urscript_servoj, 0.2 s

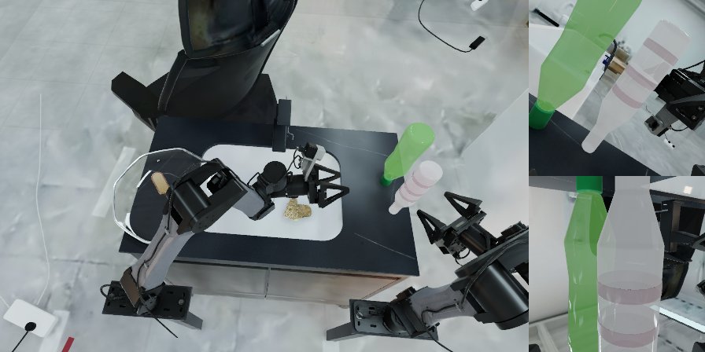R joints -58 88 45 -60 -76 76, 252 -393 149, 80 56 -23, -58 82 -1, 91. L joints -47 133 65 75 35 -39, 311 -162 130, 13 -99 8, -82 -6 57, 91. Camera -101 25 864, 49 2 -87, 7 -100 2
servoj([-1.0076, 1.5315, 0.7904, -1.0434, -1.3276, 1.3266]) # right
rq_move(2) # right
servoj([-0.8147, 2.3142, 1.1342, 1.3014, 0.6104, -0.6886]) # left
rq_move(2) # left

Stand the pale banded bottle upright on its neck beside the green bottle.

servoj([-1.1381, 1.4869, 0.7373, -1.2300, -1.3112, 1.1364]) # right
rq_move(0) # right
rq_move(1) # left
